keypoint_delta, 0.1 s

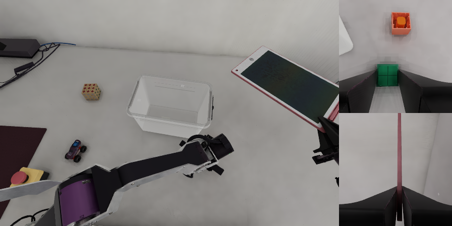R 386 358 191, -22 0 98, -1 100 0, 6. L 126 618 176, 24 92 32, 79 0 -62, 31. Camera 635, 0 86 51, 100 0 0

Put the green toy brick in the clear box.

R500500500500506500500494500 L500466500478500520527500482
